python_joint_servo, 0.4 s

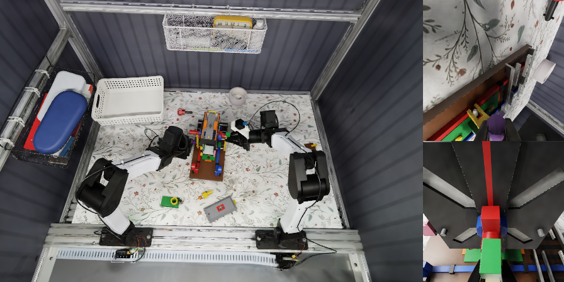R joints 8 108 69 -18 -65 -55, 383 -94 134, 10 93 -35, 99 -10 0, 15. L joints -30 99 52 5 2 -105, 392 74 75, 63 -41 -66, 70 -7 71, 16. Camera -100 -15 981, 48 -1 -88, 2 -100 2
right.servo_j([0.137, 1.889, 1.196, -0.306, -1.133, -0.963])
right.gripper.move(0.015)
left.servo_j([-0.515, 1.735, 0.911, 0.095, 0.035, -1.833])
left.gripper.move(0.016)

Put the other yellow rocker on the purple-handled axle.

right.servo_j([0.160, 1.887, 1.186, -0.248, -1.107, -0.915])
right.gripper.move(0.008)
left.gripper.move(0.000)
